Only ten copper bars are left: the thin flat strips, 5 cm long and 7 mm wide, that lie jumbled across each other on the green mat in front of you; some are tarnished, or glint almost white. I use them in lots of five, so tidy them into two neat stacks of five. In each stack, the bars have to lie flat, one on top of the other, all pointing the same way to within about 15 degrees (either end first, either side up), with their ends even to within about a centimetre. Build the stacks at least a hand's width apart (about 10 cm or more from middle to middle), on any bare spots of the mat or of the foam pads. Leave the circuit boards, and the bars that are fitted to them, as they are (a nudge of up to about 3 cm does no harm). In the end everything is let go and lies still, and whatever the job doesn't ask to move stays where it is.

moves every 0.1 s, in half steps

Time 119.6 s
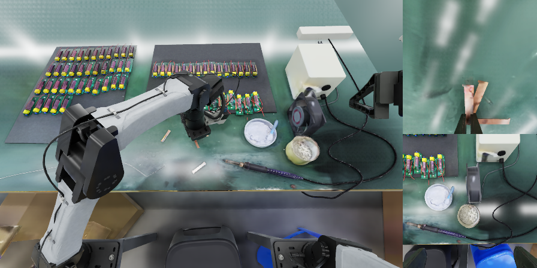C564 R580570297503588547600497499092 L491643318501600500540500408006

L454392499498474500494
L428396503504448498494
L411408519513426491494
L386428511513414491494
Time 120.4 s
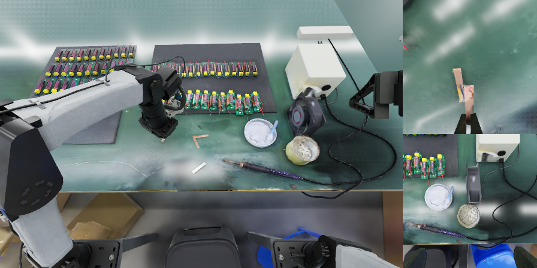C564 R580570297503588547600497499092 L464637315498600498584501445006

L477500508508478495494
L489484511508488495494
L491472513508492495494
L495466514508494495494
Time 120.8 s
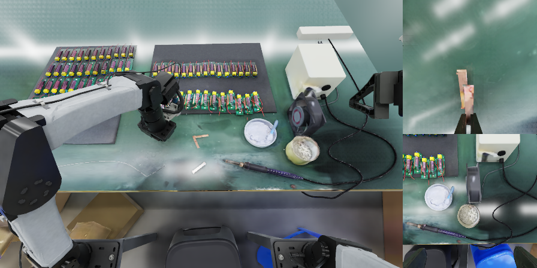C564 R580570297503588547600497499092 L462640315498600497586501449006

L497466512508494495494
L497466514508494495494
L497466514510494495494
L497468512508496495494
L501470510508496495494
L502482506
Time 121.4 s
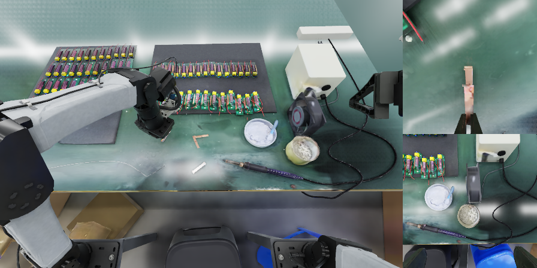C564 R580570297503588547600497499092 L462636316499600501587501451006

L502492504
L502498502
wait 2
L502510506
L505522510
L505530508
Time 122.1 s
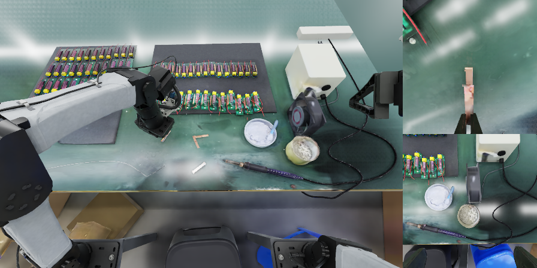C564 R580570297503588547600497499092 L462636317500600502587501451006

L502538504
L500540496
L495542490492502505494
L493544486490502505494
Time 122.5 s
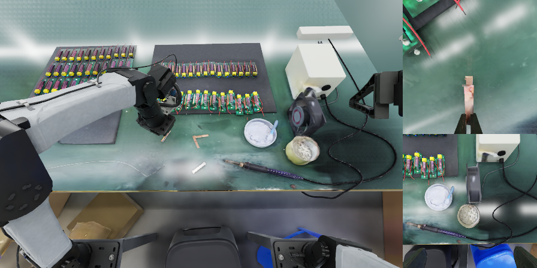C564 R580570297503588547600497499092 L463636319502600506587501451006

L493544486490500505494
L493544484490500505494
L491544483488500505494
L491542483488502505494
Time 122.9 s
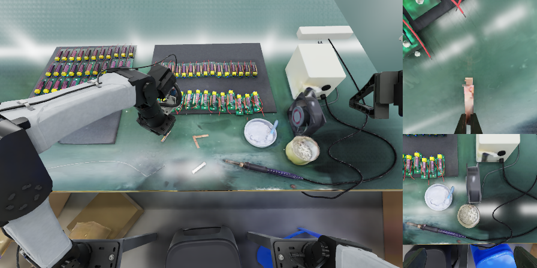C564 R580570297503588547600497499092 L463636319502600506587501451006

L491542483488502505494
L493538486490500505494
L495528490492500503494
L500512496
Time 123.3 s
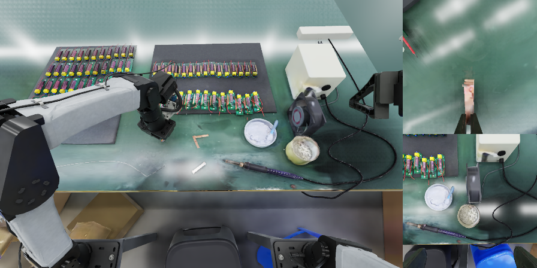C564 R580570297503588547600497499092 L462641317500600501587501451006

hold
hold
hold
L500500500500502500516
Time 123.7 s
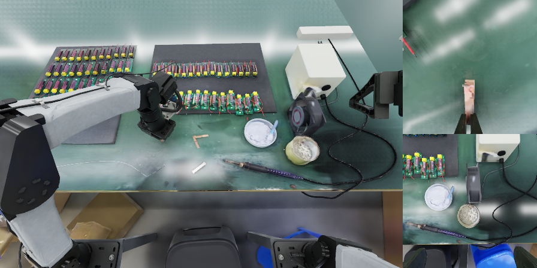C564 R580570297503588547600497499092 L462641317500600501587501451008

L500500500500502500516
L500500500500502500512
hold
hold
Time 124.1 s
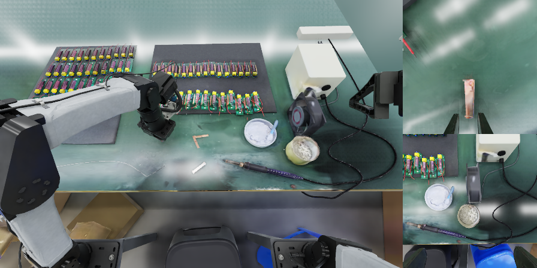C564 R580570297503588547600497499092 L462641317500600501587501451021

hold
L504472506508500497500
L507442512516500493500
L522438504508514497500
L538432497500528500500
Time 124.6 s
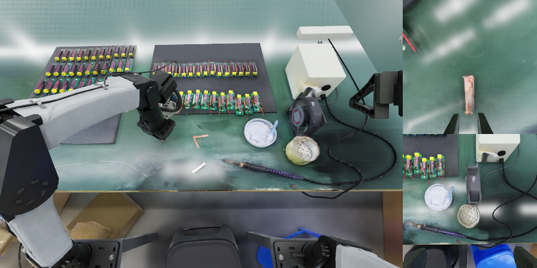C564 R580570297503588547600497499092 L462639316499600500586501449021

L573436507502552498500
L607454516506574496500
L619482509504588498500
L619492503502594500500
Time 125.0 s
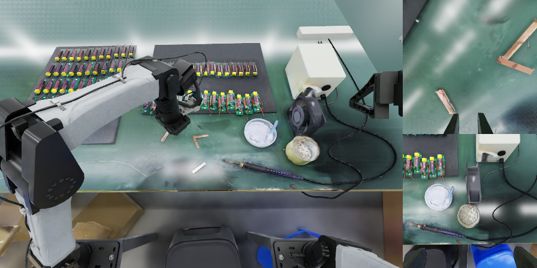C564 R580570297503588547600497499092 L477633318499600500563500423021

L615494505504594498500
L615494507506594496500
L591502505506578496500
L568510503504560498500
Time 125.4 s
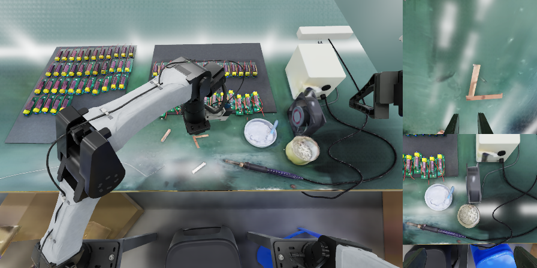C564 R580570297503588547600497499092 L493635319501600500525500403021

L538504499502536498500
L522496500504520498500
L514486499504512498500
L512484497502508498500
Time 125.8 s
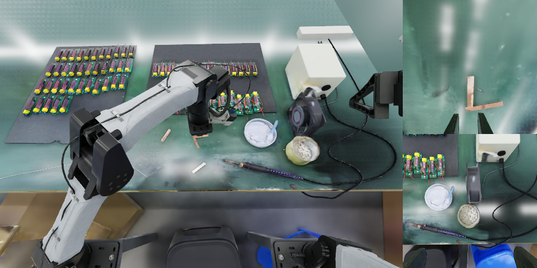C564 R580570297503588547600497499092 L495637319500600500515500401021

L514484497504506498500
L516484499504504498500
L512488497
L508492499
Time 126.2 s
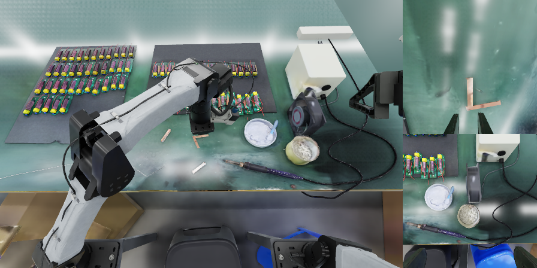C564 R580570297503588547600497499092 L497635319502600501513501401021

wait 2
L498504498
hold
L496520502
L494536504500498500500
L490548501
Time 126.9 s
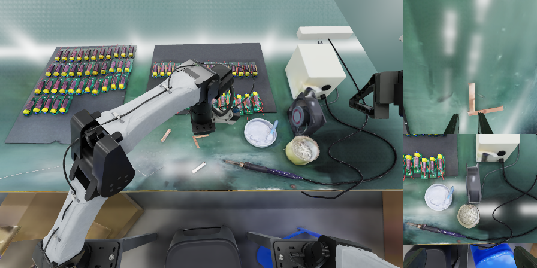C564 R580570297503588547600497499092 L498639319502600502513502401021

L486552495494498504500
L488536497
L490530499
L488526497
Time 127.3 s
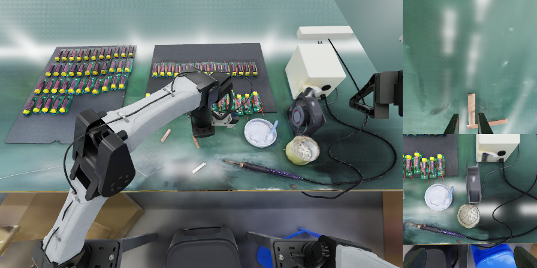C564 R580570297503588547600497499092 L498641319502600502513501401021

L488522495
L488518497
L488516497
L488516499
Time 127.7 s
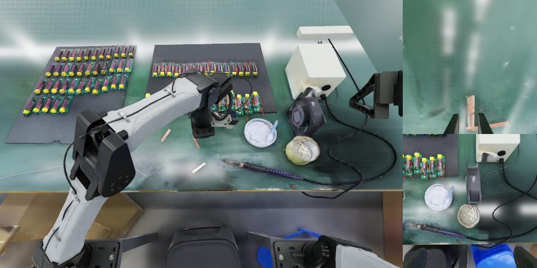C564 R580570297503588547600497499092 L497642319502600501513501401021

L488516499
L492510499
L496506498
L498504498
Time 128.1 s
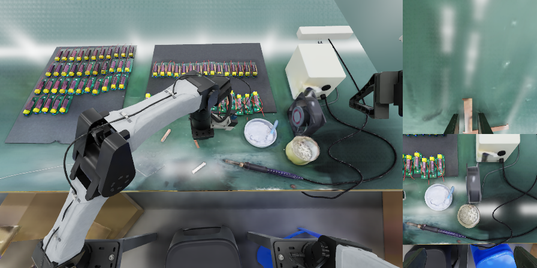C564 R580570297503588547600497499092 L497644318501600500513500401021

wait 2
L498504500
L498506500
L498506500500500500479
L498506500500500500479
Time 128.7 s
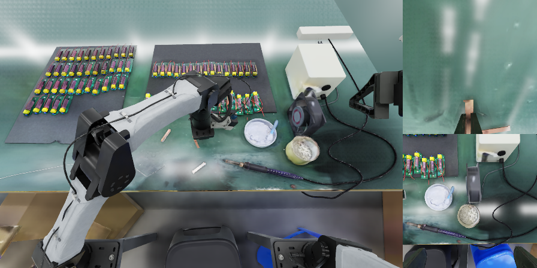C564 R580570297503588547600497499092 L497644319501600501513501401006

L498506496498500500494
L496506496498498500495
L496506496498500500495
L496506494498500500495
L496506496
L496506496
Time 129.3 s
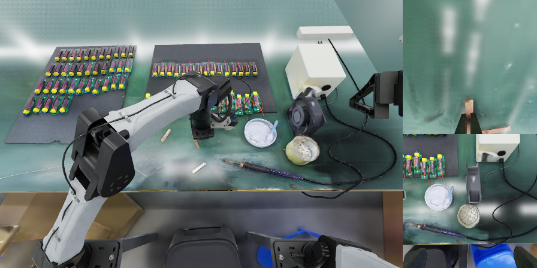C564 R580570297503588547600497499092 L497644319501600501513501401006

L500462502506500496495
L507420508511500489495
L480404501506482496495
L454388497498464500495
L423392510504426496495
L402404527513398491495
